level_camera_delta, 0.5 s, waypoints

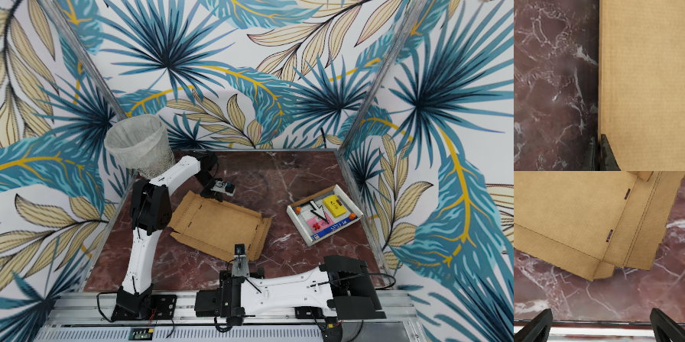R -35 711 127, 1 84 54, 100 -4 4, 92. L -157 755 434, 37 90 -22, -34 -9 -94, 3. Camera 798, 1 78 62, 100 -1 0

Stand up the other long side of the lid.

R509502503503502496501 L500500500500500500497
